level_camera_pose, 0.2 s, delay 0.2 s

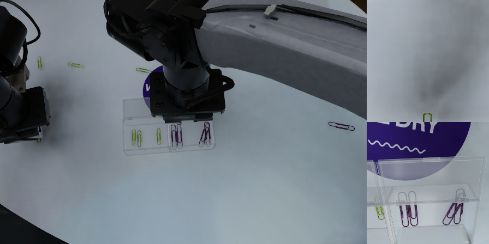R 8 489 199, 2 100 -1, 100 -2 5, 23. L -257 533 185, 0 100 -2, 96 0 28, 7. Camera 567, 0 93 36, 100 0 0
R502622300502600499600498505023 L436633296500600498596500528007

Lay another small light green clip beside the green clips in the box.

R509614300501600499600499491022 L442617296500600499597501524003
